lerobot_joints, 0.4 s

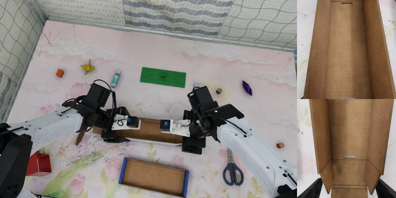R joints 27 110 74 -49 -13 -64, 309 -100 43, -3 24 -97, 100 3 -2, 86. L joints -16 107 54 -20 36 67, 306 105 14, 2 -65 -76, -100 -2 0, 77. Camera 150 12 767, 35 4 -94, 15 -99 1
{"right_j1.pos": 27.2, "right_j2.pos": 109.8, "right_j3.pos": 74.5, "right_j4.pos": -49.4, "right_j5.pos": -12.8, "right_j6.pos": -63.8, "right_grip.pos": 99, "left_j1.pos": -16.4, "left_j2.pos": 107.3, "left_j3.pos": 53.8, "left_j4.pos": -20.4, "left_j5.pos": 35.9, "left_j6.pos": 66.8, "left_grip.pos": 88}

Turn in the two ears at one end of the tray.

{"right_j1.pos": 27.6, "right_j2.pos": 109.7, "right_j3.pos": 74.2, "right_j4.pos": -48.3, "right_j5.pos": -12.4, "right_j6.pos": -62.5, "right_grip.pos": 100, "left_j1.pos": -16.4, "left_j2.pos": 107.3, "left_j3.pos": 53.8, "left_j4.pos": -20.4, "left_j5.pos": 35.9, "left_j6.pos": 66.8, "left_grip.pos": 84}
